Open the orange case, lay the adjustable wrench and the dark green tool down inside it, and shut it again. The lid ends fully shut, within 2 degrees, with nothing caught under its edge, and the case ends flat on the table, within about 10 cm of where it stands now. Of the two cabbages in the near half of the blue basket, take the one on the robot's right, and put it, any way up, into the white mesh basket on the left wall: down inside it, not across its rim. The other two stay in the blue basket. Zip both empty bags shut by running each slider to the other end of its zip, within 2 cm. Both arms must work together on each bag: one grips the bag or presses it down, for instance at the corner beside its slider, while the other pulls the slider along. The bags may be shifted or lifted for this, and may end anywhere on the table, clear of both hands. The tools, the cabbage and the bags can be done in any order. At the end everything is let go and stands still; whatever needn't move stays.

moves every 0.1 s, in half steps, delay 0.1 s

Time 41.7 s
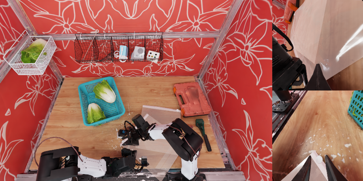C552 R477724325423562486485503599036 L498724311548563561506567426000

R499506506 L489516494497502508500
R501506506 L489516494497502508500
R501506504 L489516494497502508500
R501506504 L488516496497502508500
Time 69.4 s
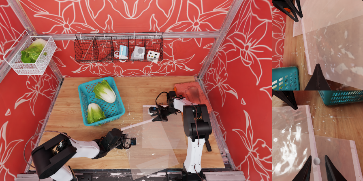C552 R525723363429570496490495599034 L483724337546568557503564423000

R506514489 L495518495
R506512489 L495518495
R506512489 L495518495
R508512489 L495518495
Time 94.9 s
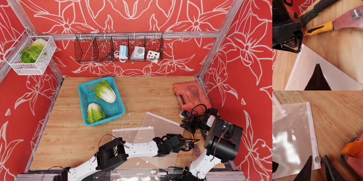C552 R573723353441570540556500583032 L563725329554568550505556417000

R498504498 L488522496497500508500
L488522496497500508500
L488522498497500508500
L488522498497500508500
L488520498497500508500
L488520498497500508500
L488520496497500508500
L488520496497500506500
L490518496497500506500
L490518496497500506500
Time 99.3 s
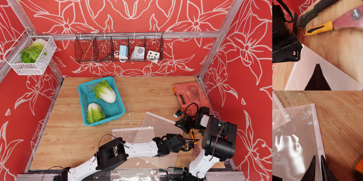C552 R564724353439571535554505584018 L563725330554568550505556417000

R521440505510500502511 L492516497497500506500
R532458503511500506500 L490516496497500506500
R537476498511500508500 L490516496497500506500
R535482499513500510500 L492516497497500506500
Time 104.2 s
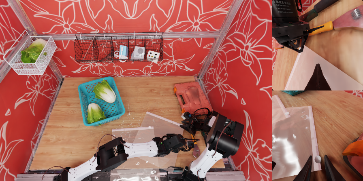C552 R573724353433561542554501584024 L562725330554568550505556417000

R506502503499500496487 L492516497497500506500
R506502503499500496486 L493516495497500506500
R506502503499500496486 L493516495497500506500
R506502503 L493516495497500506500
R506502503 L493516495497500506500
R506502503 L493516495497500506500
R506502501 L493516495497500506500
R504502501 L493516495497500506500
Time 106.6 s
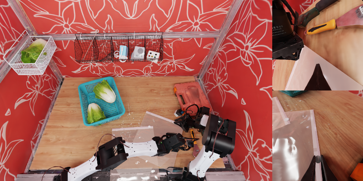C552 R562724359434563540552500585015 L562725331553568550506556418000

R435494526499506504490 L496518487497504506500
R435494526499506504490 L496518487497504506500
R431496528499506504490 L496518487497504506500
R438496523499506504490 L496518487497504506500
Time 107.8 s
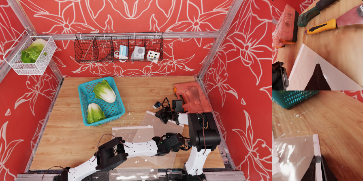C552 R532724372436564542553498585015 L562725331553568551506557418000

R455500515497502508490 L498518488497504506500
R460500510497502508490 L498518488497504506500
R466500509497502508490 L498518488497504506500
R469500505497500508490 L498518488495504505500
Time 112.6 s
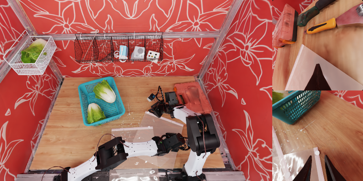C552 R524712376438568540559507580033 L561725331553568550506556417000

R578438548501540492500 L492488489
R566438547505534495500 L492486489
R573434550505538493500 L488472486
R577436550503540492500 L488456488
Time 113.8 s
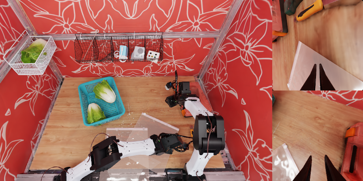C552 R553705388469580552589506544033 L550724325540581542493548413007

R538474528503520496500 L529340521518496462500
R532470529507516497500 L537336522519496458500
R521470523509510497500 L549342524521496457500
R513470522510508498500 L551352526521496457500
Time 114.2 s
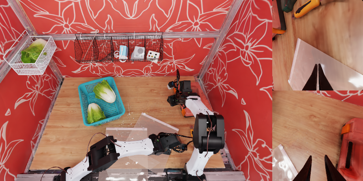C552 R556705388473582551592506539033 L547722324538583540492546412004

R512468524510506498500 L551356526521494457500
R512468524512506498500 L552354528523494457500
R509470522510504500500 L553360526521496457500
R523478522506510499500 L539360524518496460500
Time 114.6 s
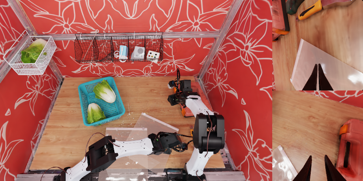C552 R557704390475582552593505537033 L547718324540581542493548413004

R541480524501520496500 L503384519515496468508
R557484527495526493500 L468414509510498477508
R565494522489530492500 L439448505506500485505
R545508507488522496500 L456474507505500491500
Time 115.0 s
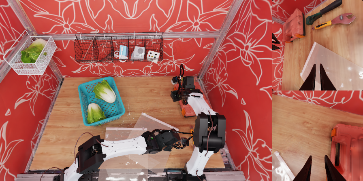C552 R563698395481580557596502528033 L545702325549574546500553415012

R542522500486520496500 L458480512505500491510
R542532502486520496500 L456478507506500489509
R549534512486522496500 L435476504504500490505
R539526508490518496500 L461470506504502486500
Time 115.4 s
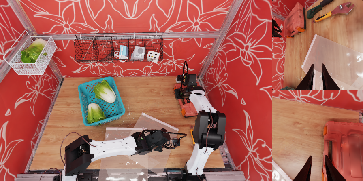C552 R571700397490583555598501518033 L533701324547575547500553415021

R528534502492510499500 L464464509504502484510
R516542500496504499500 L459470506504502486510
R512552502 L441480501504502490505
R508550501 L457480503504502490500
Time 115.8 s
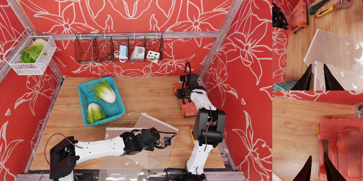C552 R575703398494584553599500511033 L522697324548574548502554416030

R505540497 L471478506504504488509
R501526496 L479482505502504488509
R499518496 L477490503501504492505
R499518494 L481490503501504492500
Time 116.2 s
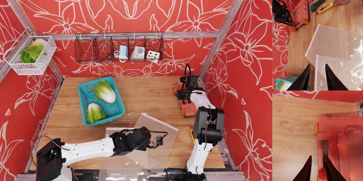C552 R576707399494584553599500511033 L514694324548573548502554416039

R499520492 L488490502501504492500
R499518494 L490494502501504492500
R499512496 L491496503501502494500
R498506500 L493496503501502494500
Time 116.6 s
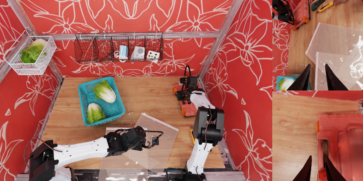C552 R576708398494585553599500511033 L510693324549572548502554416039

R498504500 L495494505503502494500
L491498505501502494500
L495500503501502494500
L501500504
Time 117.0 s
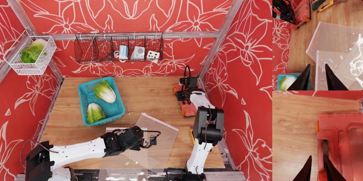C552 R576709398494585552599500511033 L507692324550572549503555416039

L508500503501504494500
L510500504
L509500505
L509500505
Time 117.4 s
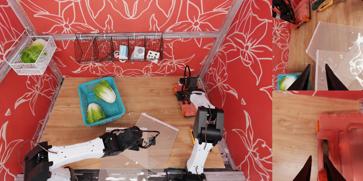C552 R576709398494585552599500511033 L507692323550572548502554416039

L509498505
L510496504
L508496501
L506500501
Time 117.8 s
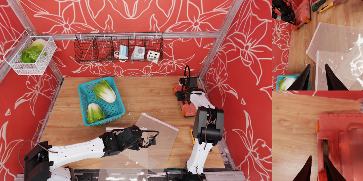C552 R576709398494585552599500511033 L508692324552571548503555416039

hold
L500504500
L498506500
L498506500
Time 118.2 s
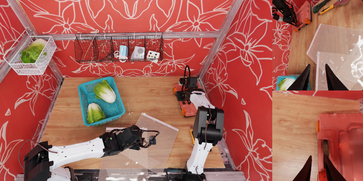C552 R576709398494585552599500511033 L508692324553570548503555416039

L498506500
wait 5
R507510497
R513522496
R513532496
R511538496
R506534499
R504520503
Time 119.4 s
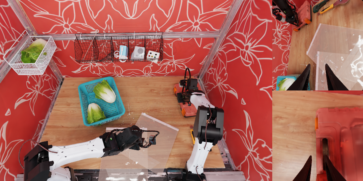C552 R577714397494586551599501511033 L508692324553570548503555416039

R503514505
R503514505
R504518503
R504524501
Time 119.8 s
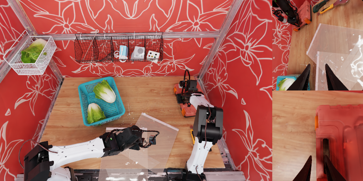C552 R577716398494585552599501511033 L508692324553570548503555416039

R504522501
R504516501
R504508501
R504504501
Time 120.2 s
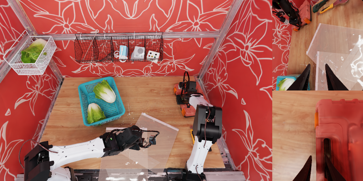C552 R577719398493585552599501511033 L508692324553570548503555416039

R504502499
R504502499
R504504499
hold
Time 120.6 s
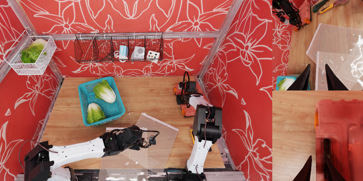C552 R577719398494585552599501511033 L508692324553570548503555416039

hold
hold
hold
hold
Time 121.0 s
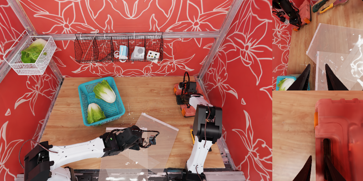C552 R578719398493585552599501512033 L508692324552570548503555416039

R502498498498500500467
R502498498498500500467
R498498500498500500483
R498498500498500500482
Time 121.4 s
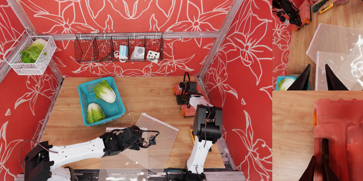C552 R578719398494585552599500512019 L508692324552570548503555416039

R498498500498500500482
R494480501498504510490
R489462504497506520490
R489442508497508532490
R486430510496508540490
R488424510497510544490
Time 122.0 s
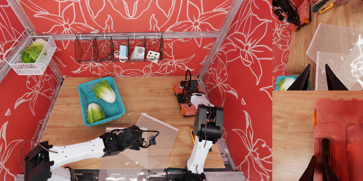C552 R577716398488585551599508510020 L508692324552570548503555416039

R488424510497510546490
R490422511498510550490
R491420509498510550490
R495420507500510553490
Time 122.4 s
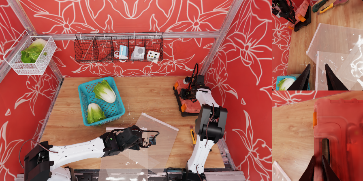C552 R578707400474582550596528505020 L508692324552570548503555416039

R499422506500508553490
R508424503500506555490
R512424502500504555490
R504442499500502540490
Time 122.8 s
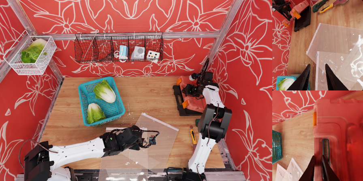C552 R581698401459575552588548501020 L508692324552570548503555416039

R492460497500500528490
R482472497499498518490
R478476499500498516490
R478476499500498516490
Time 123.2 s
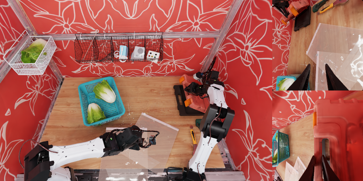C552 R583695402454572552584555499020 L508692324552570548503555416039

R478476497500498516490
R480478497500498514490
R484482498500498510490
R490488500501498506490
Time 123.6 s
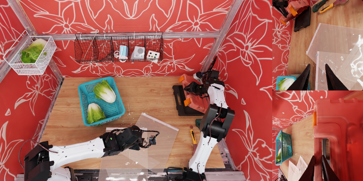C552 R582693401451570552581558499020 L508692324552570548503555416039

R496492501
R500494502
R502496502
hold
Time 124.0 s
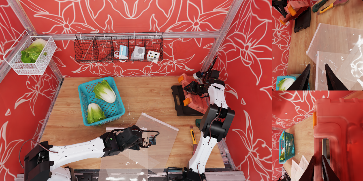C552 R581692401448568551579561499020 L508692324552570548503555416039

hold
hold
R504500503
R504500503
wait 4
R502500502502500498515
R502500502502500498515
R502500502502500498513
R506502501
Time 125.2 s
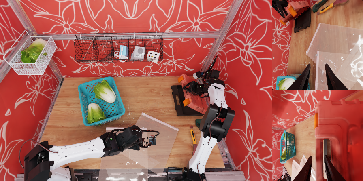C552 R581691401447567552579562500033 L508692324552570548503555416039

R504504499
R504506499
R516488498500502490500
R529470498500502484500
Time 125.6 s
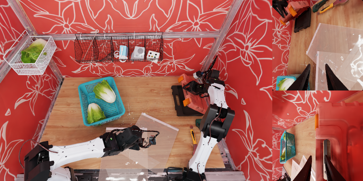C552 R581691402447567552579562500033 L508692324552570548503555416039

R523470497501502470500
R511484496500502460500
R500504486495502451500
R492500485498502445500
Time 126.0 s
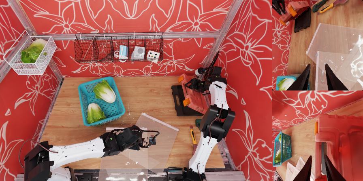C552 R584687403457572555586551501033 L508692324552570548503555416039

R488490488503502442500
R495486491505502440500
R505486495507504438500
R509490495507506438500
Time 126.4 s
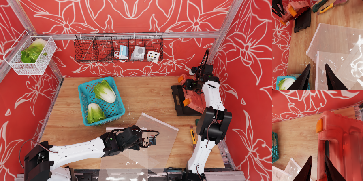C552 R580687402475580554596529502033 L508692324552570548503555416039

R509494495505506438500
R510494498507506438500
R510494500510504437500
R512496498510504437500
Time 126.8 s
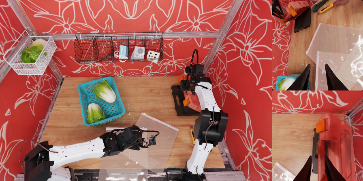C552 R578687402496583556600502504033 L508692324552570548503555416039

R512492498510504437500
R514488500512504437500
R514486500512504437506
R512484500514504437506
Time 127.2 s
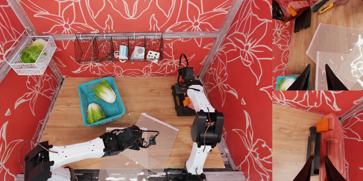C552 R576690401517580557597475506034 L508692324552570548503555416039

R512480500514504437500
R512478500514504437500
R512476500516504438500
R512474500516504438500
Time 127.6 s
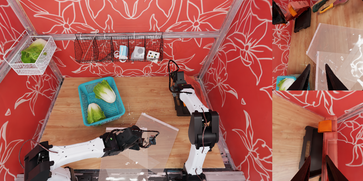C552 R574692402536571560586450508038 L508692324552570548503555416039

R514476498516504438500
R516474498518506438500
R531480499515508454500
R538484500513508470500
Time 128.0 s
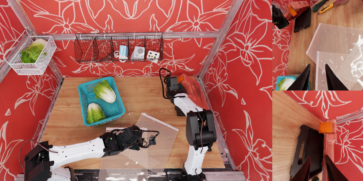C552 R573693401551558564569429509038 L508692324552570548503555416039

R542488500511508481500
R533492497508508487500
R535500493505508491500
R531502493505508493500
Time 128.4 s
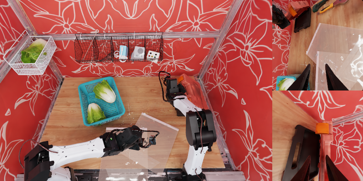C552 R576692403554551567564423507038 L508692324552570548503555416039

R532508491503508492500
R530510490503508494500
R530510492501506494500
R526512492501506496500
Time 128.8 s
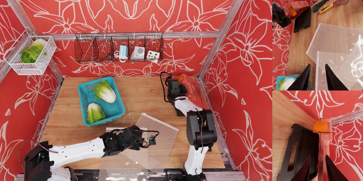C552 R579693403556549567563422505038 L508692324552570548503555416039

R521510493501506496500
R515510492
R511510494
R511512492
